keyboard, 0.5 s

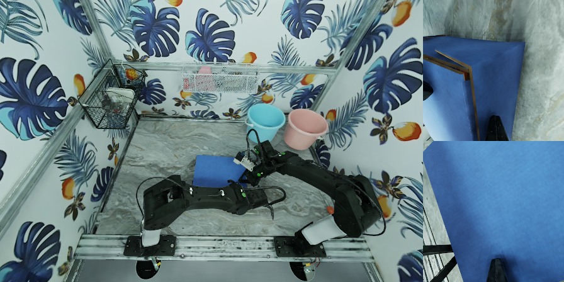R 160 734 386, -61 79 2, 49 35 80, 0. L 118 763 326, 1 83 56, -5 56 -83, 0. Camera 854, 2 76 64, 100 -3 0

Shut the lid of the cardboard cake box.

R> f1
